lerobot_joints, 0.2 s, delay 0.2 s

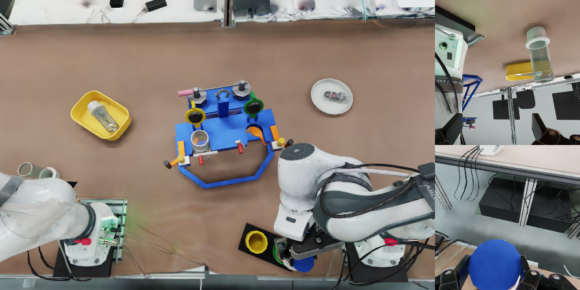R joints 130 -26 -49 -153 25 117 -123, -103 -186 225, -68 -17 -71, -25 97 0, 62. L joints -140 -38 -98 -137 -34 62 18, -14 744 218, 73 -57 -37, 64 76 9, 84. Camera -14 30 934, 33 2 -94, 0 -100 -2
{"right_j1.pos": 130.1, "right_j2.pos": -25.6, "right_j3.pos": -48.9, "right_j4.pos": -152.9, "right_j5.pos": 25.2, "right_j6.pos": 117.4, "right_j7.pos": -123.2, "right_grip.pos": 74, "left_j1.pos": -139.5, "left_j2.pos": -38.0, "left_j3.pos": -97.8, "left_j4.pos": -136.8, "left_j5.pos": -33.8, "left_j6.pos": 62.4, "left_j7.pos": 18.4, "left_grip.pos": 99}

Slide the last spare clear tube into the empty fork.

{"right_j1.pos": 130.4, "right_j2.pos": -25.2, "right_j3.pos": -49.3, "right_j4.pos": -152.7, "right_j5.pos": 25.9, "right_j6.pos": 117.5, "right_j7.pos": -123.5, "right_grip.pos": 27, "left_j1.pos": -132.1, "left_j2.pos": -43.5, "left_j3.pos": -112.4, "left_j4.pos": -136.5, "left_j5.pos": -46.4, "left_j6.pos": 63.0, "left_j7.pos": 14.1, "left_grip.pos": 99}
